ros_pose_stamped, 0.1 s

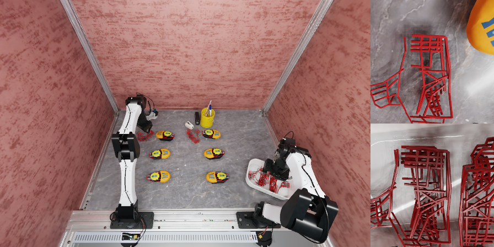R 186 -385 106, 2 -3 -100, -48 -88 2, 56. L 479 303 99, 3 0 -100, -65 -76 -2, 51. Camera -113 59 888, 63 -1 -77, 0 -100 1
right_pose: {position: {x: 0.1863, y: -0.3852, z: 0.1060}, orientation: {x: 0.968, y: -0.248, z: 0.016, w: 0.013}}
right_gripper: {position: 0.0559}
left_pose: {position: {x: 0.4790, y: 0.3029, z: 0.0993}, orientation: {x: -0.939, y: 0.344, z: -0.016, w: 0.004}}
left_gripper: {position: 0.0511}

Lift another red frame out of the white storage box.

right_pose: {position: {x: 0.1979, y: -0.3910, z: 0.0790}, orientation: {x: 0.968, y: -0.248, z: 0.032, w: 0.019}}
right_gripper: {position: 0.0564}
left_pose: {position: {x: 0.4791, y: 0.3029, z: 0.0993}, orientation: {x: -0.939, y: 0.344, z: -0.017, w: 0.005}}
left_gripper: {position: 0.0523}
